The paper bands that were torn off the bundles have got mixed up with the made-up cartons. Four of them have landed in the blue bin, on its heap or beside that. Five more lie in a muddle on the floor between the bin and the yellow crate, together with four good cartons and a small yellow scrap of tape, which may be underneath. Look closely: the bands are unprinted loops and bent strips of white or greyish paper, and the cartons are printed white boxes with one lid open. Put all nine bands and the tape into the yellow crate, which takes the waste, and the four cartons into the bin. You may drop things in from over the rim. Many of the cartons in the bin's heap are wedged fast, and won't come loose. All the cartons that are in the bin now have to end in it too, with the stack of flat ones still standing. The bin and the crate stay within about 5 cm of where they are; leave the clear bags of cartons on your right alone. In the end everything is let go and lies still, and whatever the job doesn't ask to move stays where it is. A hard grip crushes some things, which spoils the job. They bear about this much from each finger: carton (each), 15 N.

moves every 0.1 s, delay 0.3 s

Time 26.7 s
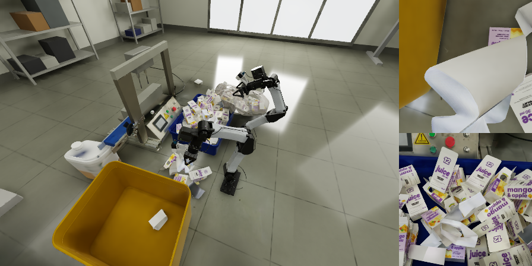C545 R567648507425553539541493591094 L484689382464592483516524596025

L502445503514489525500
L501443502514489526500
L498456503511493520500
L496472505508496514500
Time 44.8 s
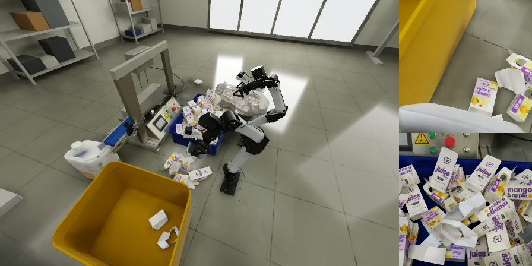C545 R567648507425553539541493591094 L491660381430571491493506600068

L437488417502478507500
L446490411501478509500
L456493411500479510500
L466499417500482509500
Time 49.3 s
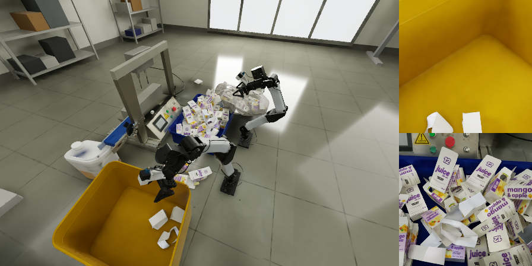C545 R567648507425553539541493591094 L451658327434564460448500585089

L531537617500536478500
L544540610499536477500
L553540596497535477500
L555535576496531479500
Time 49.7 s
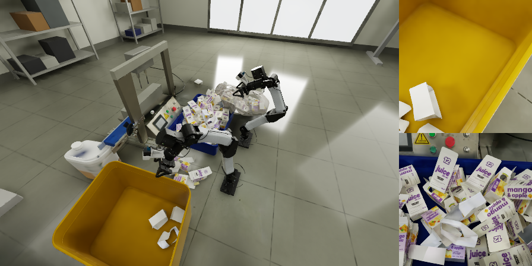C545 R567648507425553539541493591094 L451666363436575483478503598089

L551530555496525482500
L539522532497517486500
L524514515498510491500
L514508505498505494500
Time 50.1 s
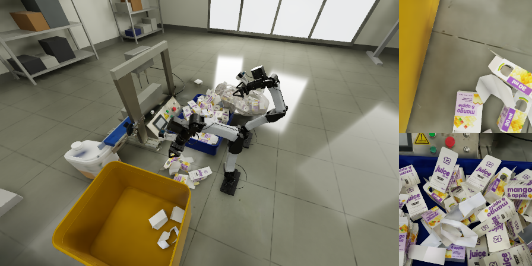C545 R567648507425553539541493591094 L466677395449586503517506598089

L509506502499503495500
L509505500499502495500
L509505500499502495500
L508505501499502495500
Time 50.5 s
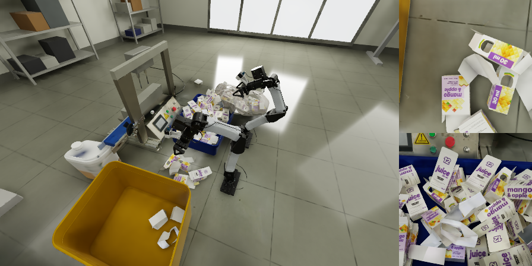C545 R567648507425553539541493591094 L472680400454589506526507596089

L507504501499502496500
L504503500
L502501500
hold
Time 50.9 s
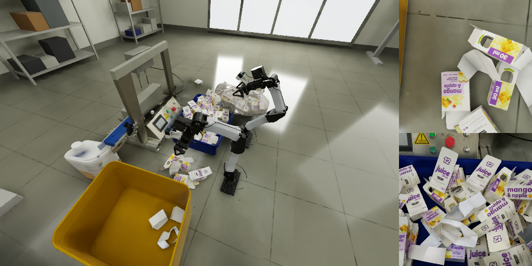C545 R567648507425553539541493591094 L473681400456590506527507596089

hold
L498499500
L498499500
L498499500
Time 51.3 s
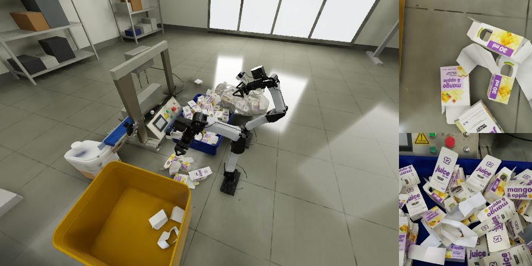C545 R567648507425553539541493591094 L474681400458591506528507596089

L498499500
L498499500
L498500500
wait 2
L498502501501499500500
L495507503501496498500
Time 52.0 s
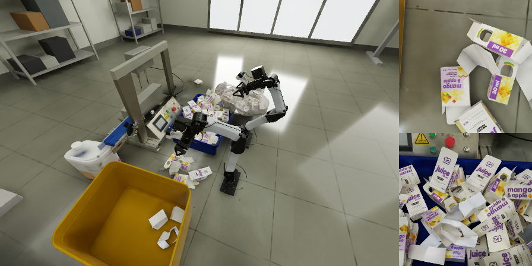C545 R567648507425553539541493591094 L474681400458591506528507596089

L492514506502492495500
L488523510503486491500
L486530512504481489500
L486534513503476488500
L488537514502472487500
L489539515500469487500
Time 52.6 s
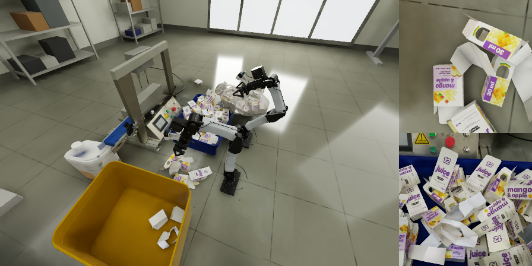C545 R567648507425553539541493591094 L472686403464593505524504597089

L491541514498468488500
L495541513496468489500
L498538511494469490500
L499535509493471492500
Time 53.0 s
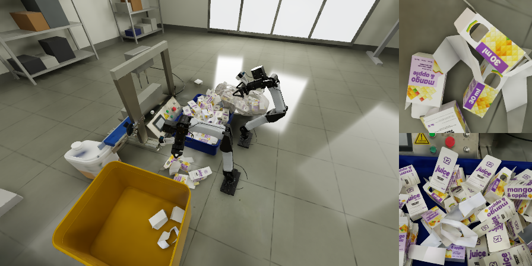C545 R567648507425553539541493591094 L467697409477597501505500600089

L501531506493474493500
L501523503493478496500
L502514500494483498500
L502507497495488499500
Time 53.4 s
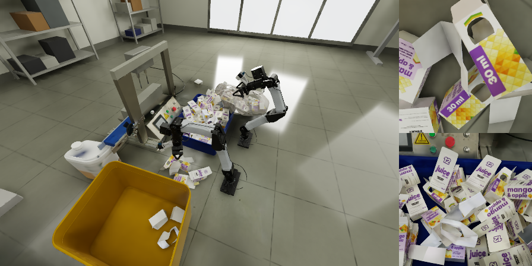C545 R567648507425553539541493591094 L465711415490599493480505598089

L502503495496492500500
L502501494496495500500
L502501495496497499500
L502501495497497499500
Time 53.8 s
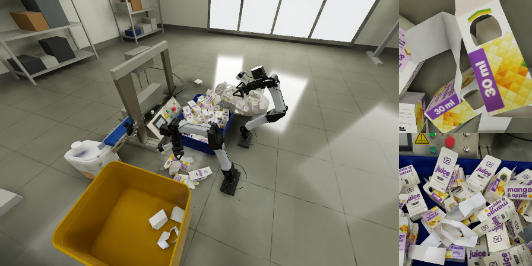C545 R567648507425553539541493591094 L465717418495599488465509593089

L503501495497498499500
L504502495497498498500
L504502496497499498500
L504502497
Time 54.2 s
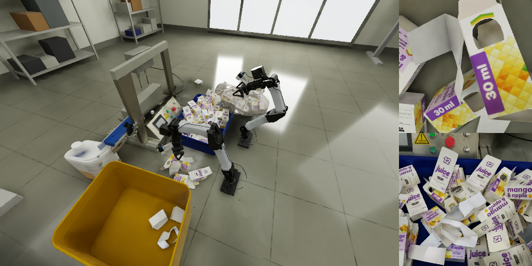C545 R567648507425553539541493591094 L465717418494599487462510592089

L503501498
L502501499
hold
hold
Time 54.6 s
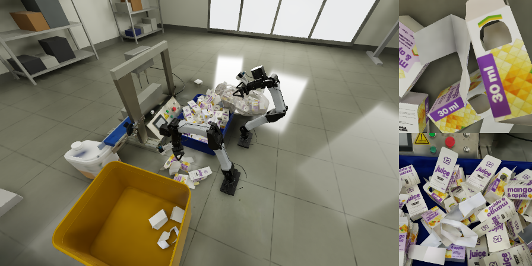C545 R567648507425553539541493591094 L465717417495599485461512591089

hold
L500506499501500500460
L500511498501500500460
L500517497501500500460
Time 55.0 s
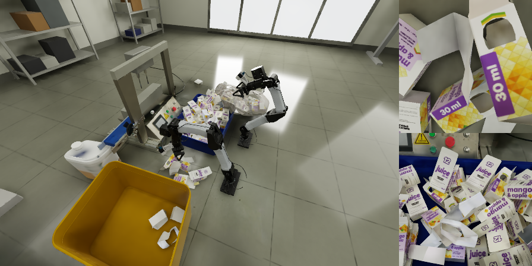C545 R567648507425553539541493591094 L465717416496599484461513591089

L498518498501501501475
L496517499501501502485
L494515498502501504500
L494518497502501504500
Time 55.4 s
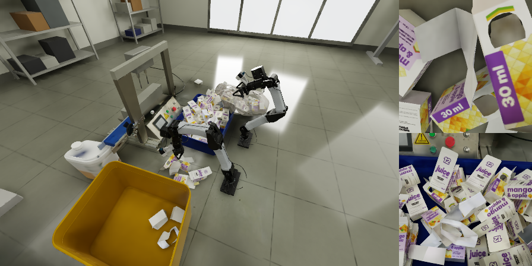C545 R567648507425553539541493591094 L467720416498599483461515591040

L494518496502501504500
L493514496502501504500
L492510497502501505500
L492508497502501505500
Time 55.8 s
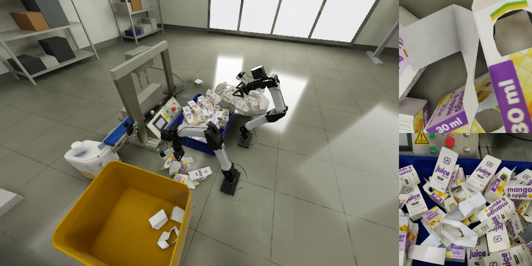C545 R567648507425553539541493591094 L467728415500598483462516591025

L494508497502501504500
L494507497502501504500
L495506497502501503500
L495506497502501503500
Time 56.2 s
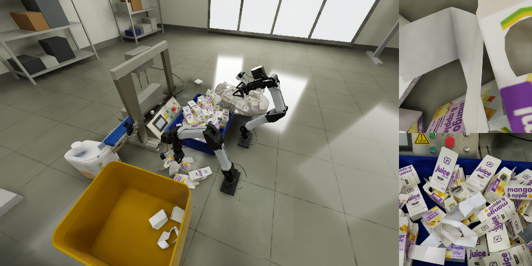C545 R567648507425553539541493591094 L466733415499599483461515591025

L496505497502501503500
L497504498501501502476
L497501499501501502476
L497499499501501502492
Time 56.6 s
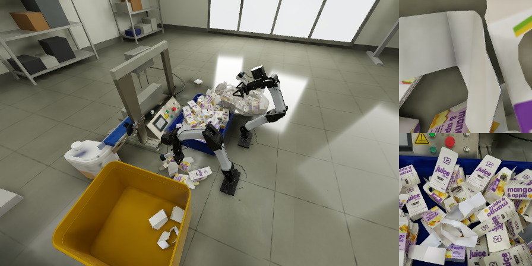C545 R567648507425553539541493591094 L466735414498599483461514591025

L497499499
L497499499
L498499499
hold
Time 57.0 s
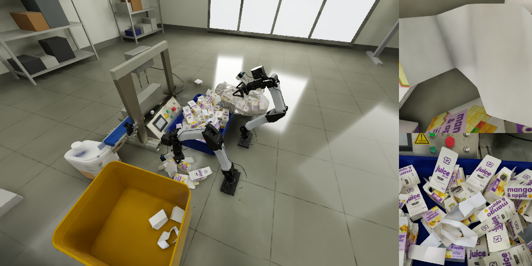C545 R567648507425553539541493591094 L466736414497599483461514591000

hold
L500498499
L500497500
L500497500
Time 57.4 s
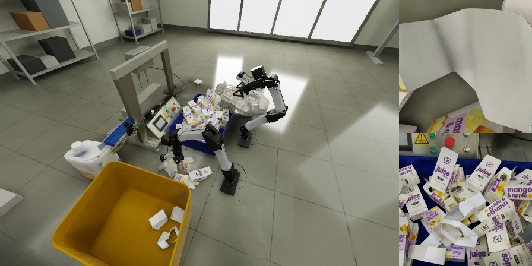C545 R567648507425553539541493591094 L465736414497599484462514591000

L500497500
L500497501
hold
hold
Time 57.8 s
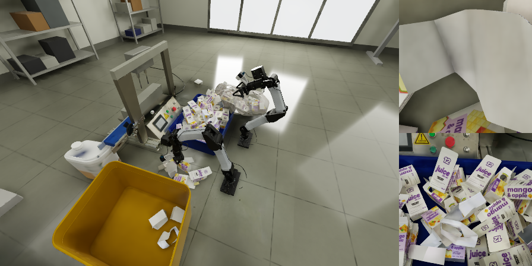C545 R567648507425553539541493591094 L465736414496599484462514591000

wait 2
L503491497
L506480495
L507463495
L506448497
L506437497502502503500
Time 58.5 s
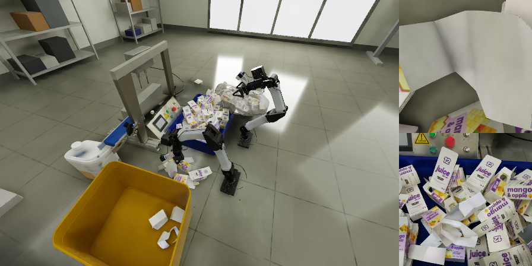C545 R567648507425553539541493591094 L465735413496599484462513591000

L512434494503505504500
L520436486504508506500
L521439481505511509500
L520444479505513513500
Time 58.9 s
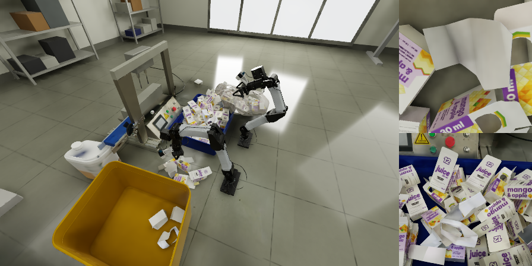C545 R567648507425553539541493591094 L465720413491599486461509592000

L517447480505515515500
L515452482503515516500
L513456483502516516500
L510458484499516517500
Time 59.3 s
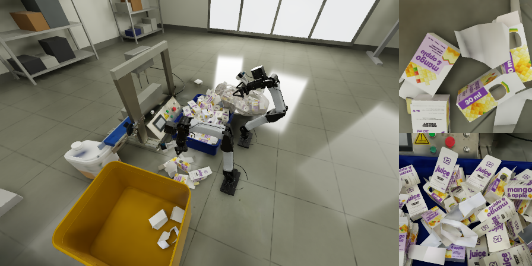C545 R567648507425553539541493591094 L470698405475597492468499595000

L508457484498516518500
L505455485496515520500
L503453485495514522500
L500449486493513523500
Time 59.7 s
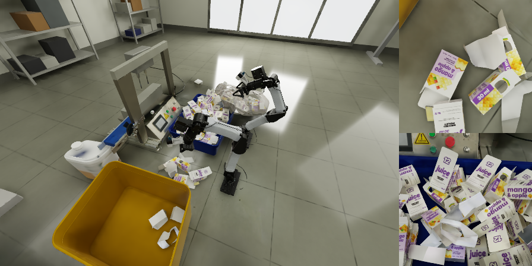C545 R567648507425553539541493591094 L477682397457590497480493598000

L499445486491513524500
L494459493493510519500
L490474499496508512500
L487487504499506507500
